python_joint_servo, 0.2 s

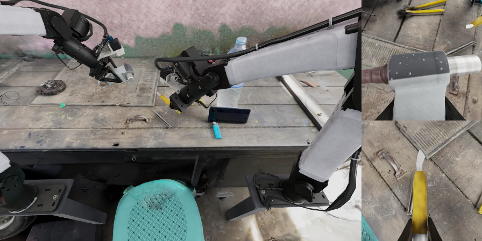R joints 50 103 69 -19 -1 0, 293 -37 107, 37 48 -80, 77 -64 -3, 17. L joints -16 109 90 -48 33 52, 402 183 160, 18 -61 -77, -96 -27 -1, 52. Camera -109 -43 502, 63 -4 -77, -3 -100 2
right.servo_j([0.869, 1.793, 1.197, -0.339, -0.020, 0.007])
right.gripper.move(0.017)
left.servo_j([-0.276, 1.904, 1.571, -0.837, 0.581, 0.914])
left.gripper.move(0.052)

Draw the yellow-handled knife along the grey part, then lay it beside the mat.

right.servo_j([0.824, 1.867, 1.305, -0.403, 0.025, 0.066])
right.gripper.move(0.000)
left.servo_j([-0.227, 2.033, 1.649, -0.892, 0.468, 0.914])
left.gripper.move(0.011)
